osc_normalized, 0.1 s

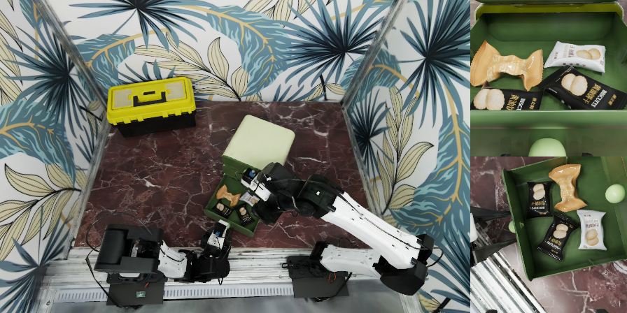R 148 -102 232, 23 37 -90, 76 -64 -8, 58. L 128 10 42, 84 -41 -36, -45 -89 -1, 43. Camera -111 -10 962, 50 -2 -86, -3 -100 1

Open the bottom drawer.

[0.012, 0.030, -0.087, -0.058, 0.071, -0.080, -0.29, -0.046, 0.022, 0.009, 0.001, 0.004, -0.011, 0.03]
